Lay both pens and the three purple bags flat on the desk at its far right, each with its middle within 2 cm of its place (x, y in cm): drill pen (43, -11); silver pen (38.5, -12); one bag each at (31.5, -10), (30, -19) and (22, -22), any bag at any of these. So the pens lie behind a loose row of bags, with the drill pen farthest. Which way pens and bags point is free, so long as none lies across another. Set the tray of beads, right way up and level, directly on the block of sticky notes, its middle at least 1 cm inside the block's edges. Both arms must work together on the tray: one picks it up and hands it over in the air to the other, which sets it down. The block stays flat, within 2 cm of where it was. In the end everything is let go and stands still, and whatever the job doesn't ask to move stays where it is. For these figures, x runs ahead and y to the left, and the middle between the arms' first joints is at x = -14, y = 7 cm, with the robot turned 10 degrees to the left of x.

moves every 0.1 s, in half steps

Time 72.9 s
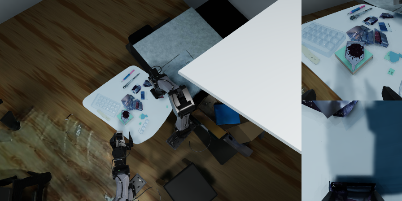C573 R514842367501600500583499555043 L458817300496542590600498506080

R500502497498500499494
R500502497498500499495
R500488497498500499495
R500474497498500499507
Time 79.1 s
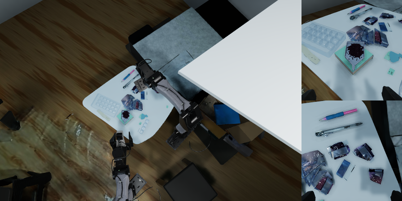C573 R491797373479591536585499553091 L458817300496542590600498506080

R500504500
R500504500
R500504500
R500504500
R500504500
hold
hold
R500504500
done
